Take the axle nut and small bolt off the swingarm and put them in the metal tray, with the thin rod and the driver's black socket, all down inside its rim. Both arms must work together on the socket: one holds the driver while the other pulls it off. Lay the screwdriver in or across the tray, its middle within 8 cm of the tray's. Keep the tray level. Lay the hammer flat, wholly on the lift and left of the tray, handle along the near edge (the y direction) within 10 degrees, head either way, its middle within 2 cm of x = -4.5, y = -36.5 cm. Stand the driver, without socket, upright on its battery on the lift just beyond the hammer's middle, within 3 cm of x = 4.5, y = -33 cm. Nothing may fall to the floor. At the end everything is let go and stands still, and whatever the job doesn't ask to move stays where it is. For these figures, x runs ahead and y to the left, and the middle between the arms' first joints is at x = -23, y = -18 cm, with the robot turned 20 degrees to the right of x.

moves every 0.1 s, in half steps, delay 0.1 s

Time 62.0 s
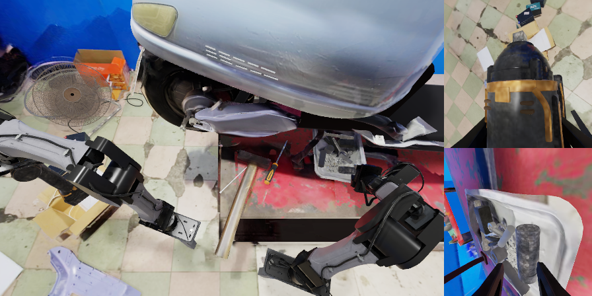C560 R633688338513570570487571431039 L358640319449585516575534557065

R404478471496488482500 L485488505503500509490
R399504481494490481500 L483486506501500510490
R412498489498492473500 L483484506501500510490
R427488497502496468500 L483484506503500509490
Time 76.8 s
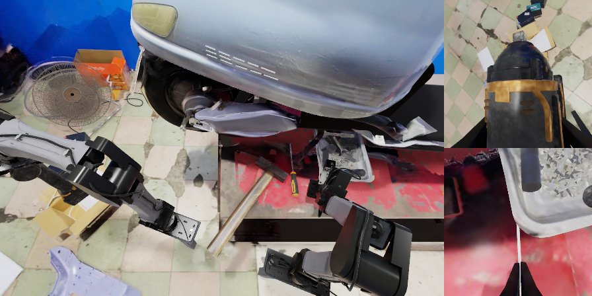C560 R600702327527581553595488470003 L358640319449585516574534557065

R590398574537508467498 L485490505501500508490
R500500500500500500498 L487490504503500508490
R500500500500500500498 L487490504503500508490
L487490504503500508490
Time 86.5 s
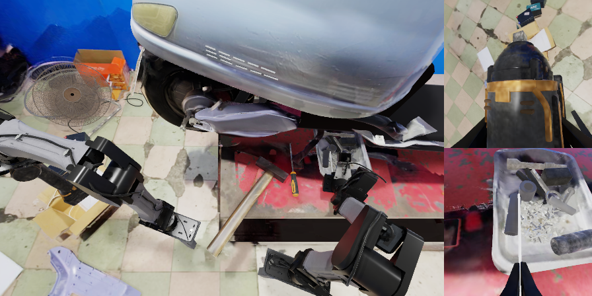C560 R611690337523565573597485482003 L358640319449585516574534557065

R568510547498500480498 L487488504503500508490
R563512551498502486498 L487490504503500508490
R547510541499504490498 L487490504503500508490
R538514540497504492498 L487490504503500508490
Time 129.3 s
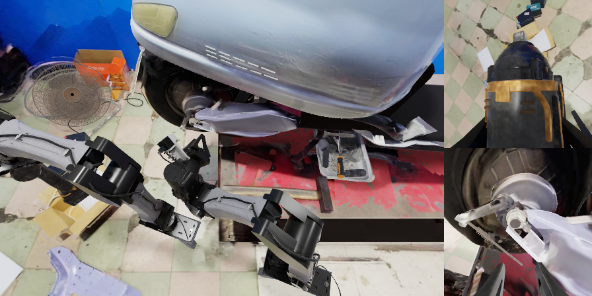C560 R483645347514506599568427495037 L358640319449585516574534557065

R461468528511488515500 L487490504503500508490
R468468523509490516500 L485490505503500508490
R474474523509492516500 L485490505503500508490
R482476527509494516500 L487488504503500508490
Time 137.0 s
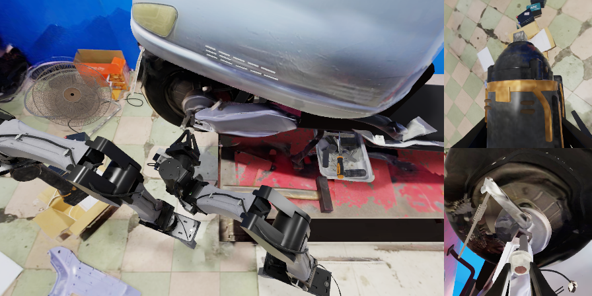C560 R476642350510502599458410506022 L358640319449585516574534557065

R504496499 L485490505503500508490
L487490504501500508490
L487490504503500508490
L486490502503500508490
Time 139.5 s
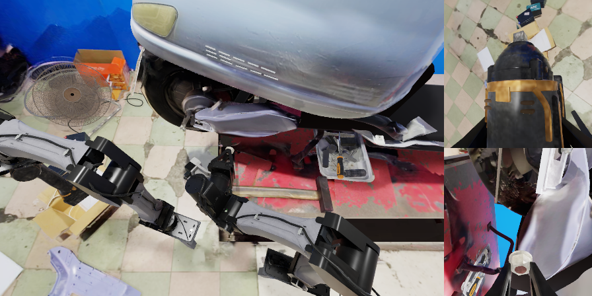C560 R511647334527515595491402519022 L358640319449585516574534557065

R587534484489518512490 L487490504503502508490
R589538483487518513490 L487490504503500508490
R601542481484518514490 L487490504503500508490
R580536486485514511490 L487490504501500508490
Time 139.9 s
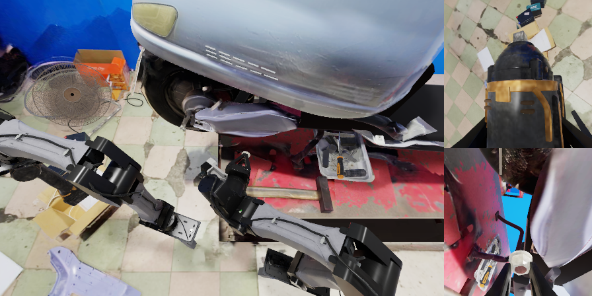C560 R524650332534520592501402521022 L358640319449585516574534557065

R578538487484512509490 L487490504503500508490
R582542488482512510490 L487490504503500508490
R596544485481514513490 L486490502503500508490
R576536488483512512490 L487490504501500508490
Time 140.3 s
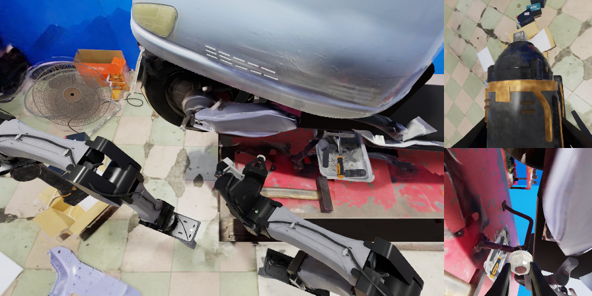C560 R536653330538527588511404525022 L358640319449585516574534557065

R572536489483510512490 L485490505503500508490
R575542492481510513490 L485490505503500508490
R592546491479512513490 L486490502503500508490
R571538491482508510490 L487490504503500508490
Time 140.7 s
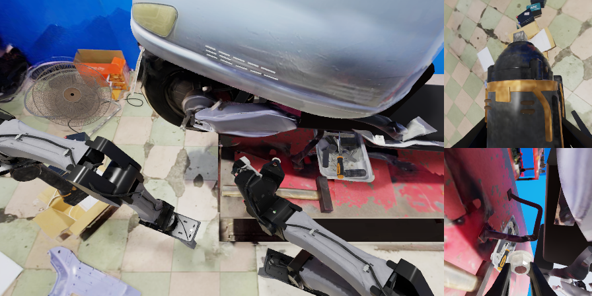C560 R549656329542534584521406527022 L358640319449585516574534557065

R565538491482506510490 L487490504503500508490
R567540493480504509490 L487490504503500508490
R582542494478506511490 L485490505503500508490
R563534494482504510490 L485490505503500508490
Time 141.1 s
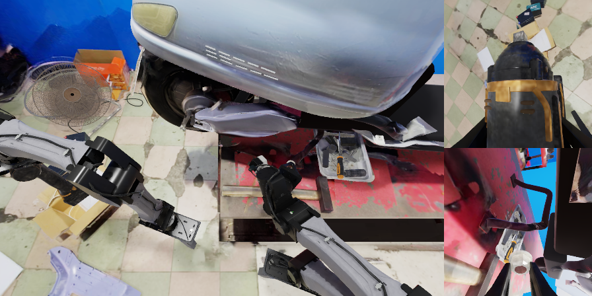C560 R562659328546540579531409528022 L358640319449585516574534557065

R556536496480500511490 L487490504503500508490
R558540498481498513490 L487488504503500508490
R575542498481498513490 L485490505503500508490
R556534498485496511490 L485490505503500508490
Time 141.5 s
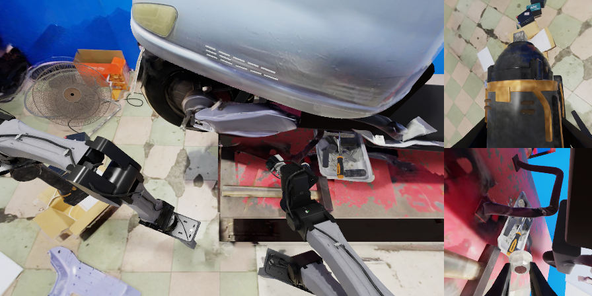C560 R575662327548548574538413531022 L358640319449585516574534557065

R546528506488484508490 L487490504503500508490
R549524513492476507490 L487488504503500508490
R563524513493472504490 L485490505503500508490
R545516515497474503490 L487490504501500508490
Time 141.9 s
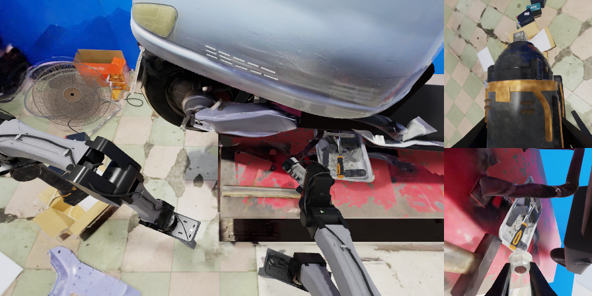C560 R587668326547554570542417536022 L358640319449585516574534557065

R537512524499468503490 L487490504501500508490
R542516526499464503490 L486490502503500508490
R563522524497466503490 L486490502503500508490
R545516523496470501490 L486490502503500508490
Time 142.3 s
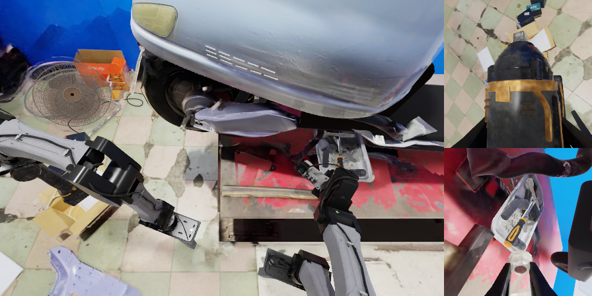C560 R599670325542557571541419541022 L358640319449585516574534557065

R539508529500466500490 L487490504503500508490
R547498535504466501490 L487490504503500508490
R572494533504468501490 L485490505503500508490
R559488533508472497490 L485490505503500508490
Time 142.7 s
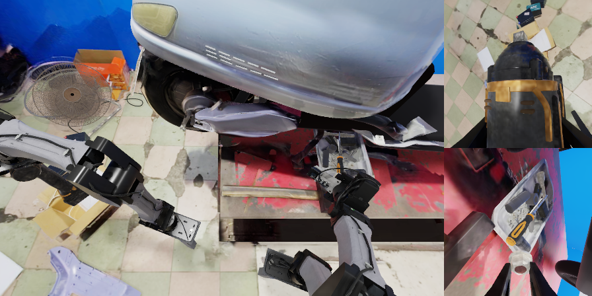C560 R609677325535562571539422549022 L358640319449585516574534557065

R556488534508468497490 L487490504503500508490
R559494531506468498490 L487490504503500508490
R575502528504470501490 L487490504503500508490
R560498522504474501490 L485488505503500508490
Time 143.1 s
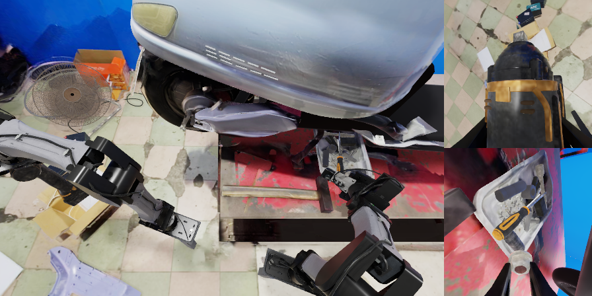C560 R620678328529562573535422552022 L358640319449585516574534557065

R554504524504472501490 L485490505503500508490
R557510526503470503490 L487490504503500508490
R571520525500470506490 L485490505503500508490
R551522515499476509490 L487490504501500508490
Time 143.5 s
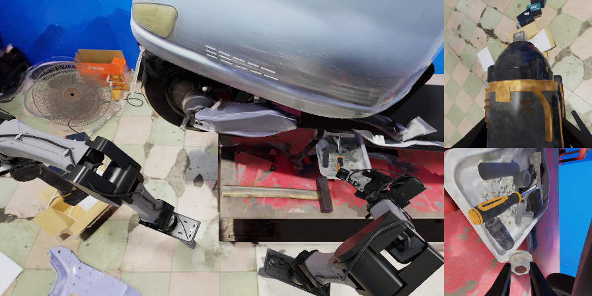C560 R633678331524560576527421554022 L358640319449585516574534557065

R533534525497480511490 L487488504503500508490
R525546538498484513490 L486490502503500508490
R529554543499488515490 L486490502503500508490
R522552548501492515490 L487490504503500508490
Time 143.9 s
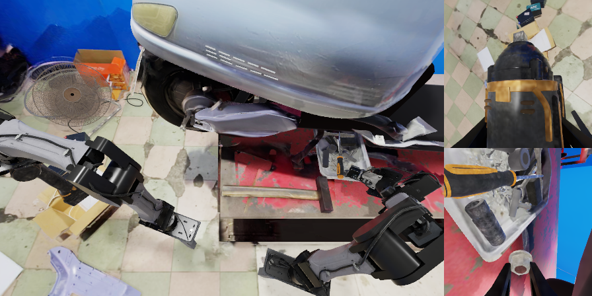C560 R642682335521561576524421557022 L358640319449585516574534557065

R513540553502492512490 L487488504503502508490
R507526554504492507490 L487490504503500508490
R508524550504494507490 L487490504503500508490
R507526540503498509490 L485490505503502508490
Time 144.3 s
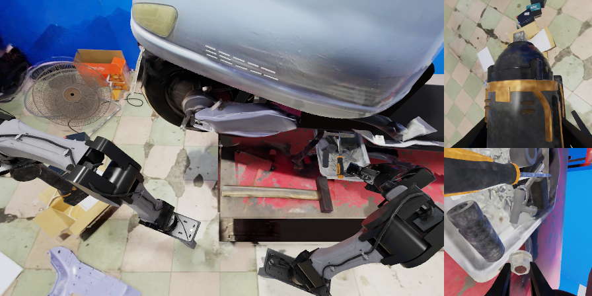C560 R645687341517562576523422558022 L358640319449585516574534557065

R509528533501500510490 L485490505503500508490
R507528529501502510490 L487490504501500508490
R505524522501502510490 L487490504501500508490
R506524517501502510490 L487490504503500508490
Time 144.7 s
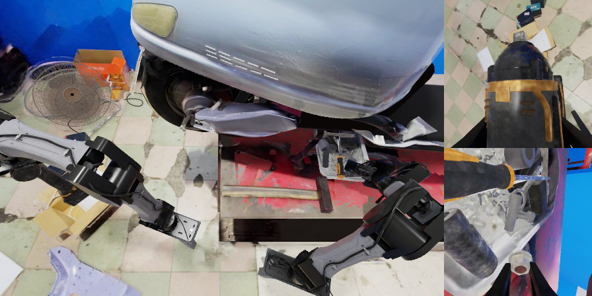C560 R645689345517561577522421558022 L358640319449585516574534557065

R508526516501502510490 L484490503503500508490
R506530519499502511490 L486490502503500508490
R505532522499502511490 L487488504503500508490
R504530518499502511490 L487490504503500508490
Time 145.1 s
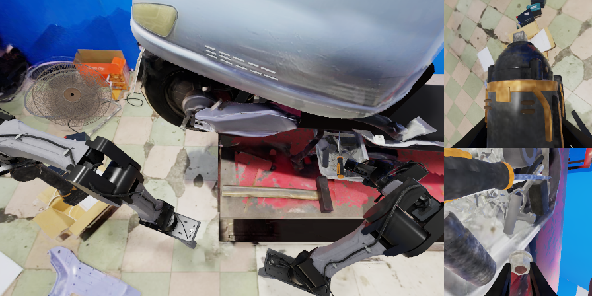C560 R646690347517561577522421558022 L358640319449585516574534557065

R504526513501502510490 L485490505503500508490
R505522509501502510490 L487488504503500508490
R505520509501502510490 L485490505501500508490
R503520508499500511490 L485488505503500508490
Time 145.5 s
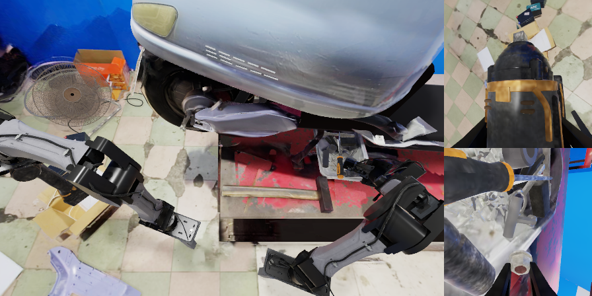C560 R646691348517561577522421557022 L358640319449585516574534557065

R502522506499500511490 L487490504503500508490
R502522506499500511490 L486490502503500508490
R499520503499500511490 L487488504503502508490
R496512501499500509490 L487490504503500508490
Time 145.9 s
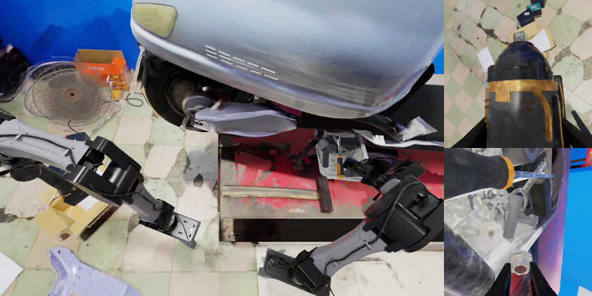C560 R647693349517561577523422557022 L358640319449585516574534557065

R496502501 L487490504503500508490
R496500499 L487490504503500508490
R493504498 L485490505503500508490
R491506497 L487490504503500508490
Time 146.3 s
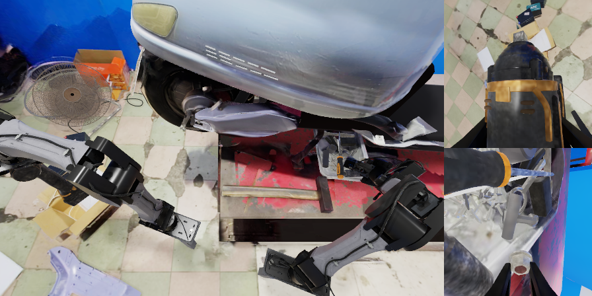C560 R647693350516561577525422557022 L358640319449585516574534557065

R492506496 L487490504503500508490
R497504497 L487490504503500508490
L487490504503500508490
L487490504501500508490
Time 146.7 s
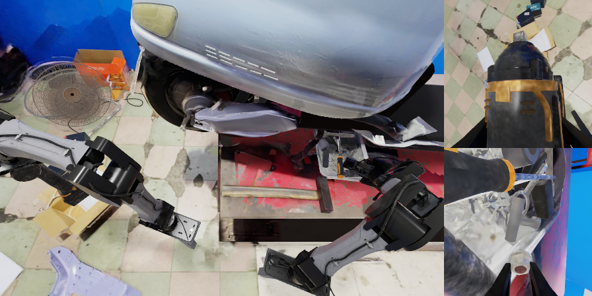C560 R646694349515562577526422558022 L358640319449585516574534557065

L487490504501500508490
L487490504503500508490
R500500500502500499514 L486490502503500508490
R500500500502500499507 L486490502503500508490
R500500500500500500506 L485490505503500508490
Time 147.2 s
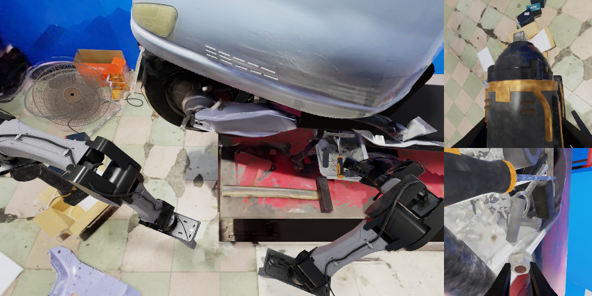C560 R646694349514562577526422558027 L358640319449585516574534557065

L485490505503500508490
L487490504503500508490
L487490504503500508490
L485490505503500508490
R496480474 L487490504503500508490
R494460449 L487490504503500508490
R477448430501502502500 L485490505503500508490
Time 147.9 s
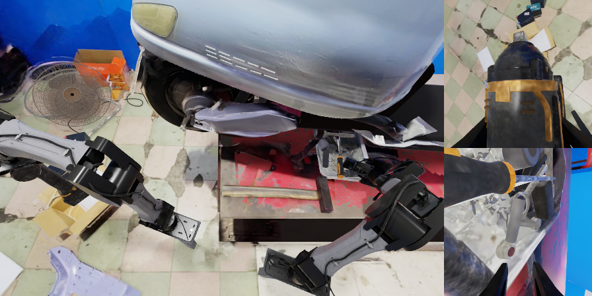C560 R646694349514562577526423558030 L358640319449585516574534557065

R466436416501502502500 L487490504503500508490
R459434419503502503500 L487490504503500508490
R462450443 L485490505503500508490
R447460454502502506495 L487490504503500508490
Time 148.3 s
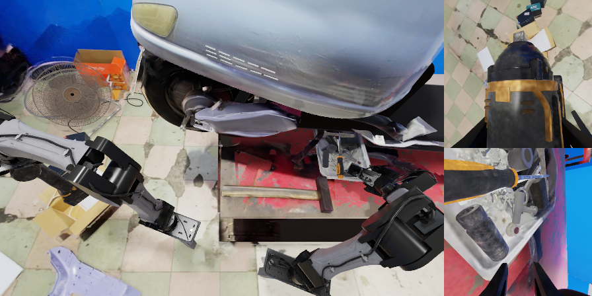C560 R643685337516562577531423555030 L358640319449585516574534557065

R429466458501508510495 L487490504501500508490
R416462456501512515500 L487490504503500508490
R412458464504522518500 L486490502503500508490
R412464474504528518500 L484488503503500508490
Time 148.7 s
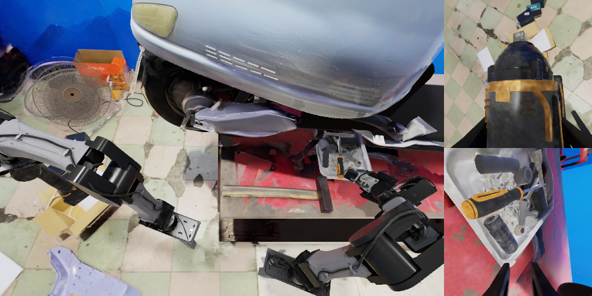C560 R634680331516561578537423553025 L358640319449585516574534557065

R406476478502532520500 L485490505503500508490
R443486481501528515500 L487490504503502508490
R451486480500532513500 L487490504503500508490
R446486478499534515500 L485490505503502508490
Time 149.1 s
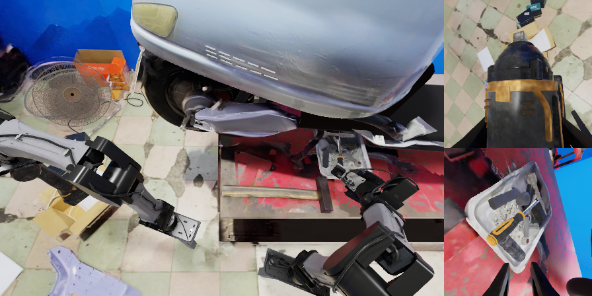C560 R620676329518561578548426547025 L358640319449585516574534557065

R422484475499536517500 L485490505501500508490
R442484477500532513500 L487490504503500508490
R447490473500536513500 L487490504503500508490
R444496470499538515500 L486490502503500508490
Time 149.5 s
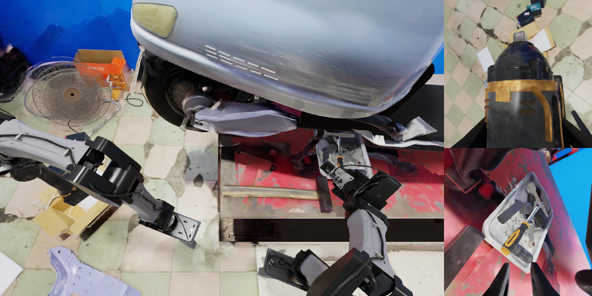C560 R608672328521561577558429540025 L358640319449585516574534557065

R428494467499540517500 L485490505503500508490
R450492470500536513500 L487490504503500508490
R456494468498542513500 L487490504503500508490
R453498467497544516500 L487490504503500508490
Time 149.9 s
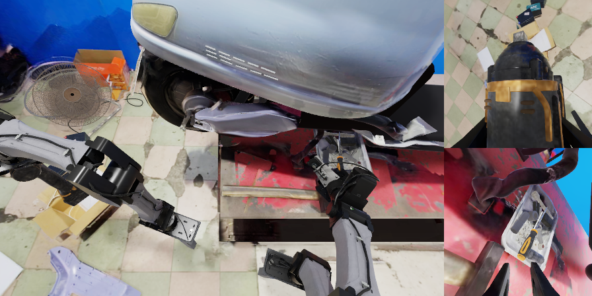C560 R595669327524561575567434533025 L358640319449585516574534557065

R437494468497546516500 L485490505503500508490
R467492469501542510500 L485490505503500508490
R475484470503546509500 L485488505503500508490
R473472475505550509500 L487490504503500508490
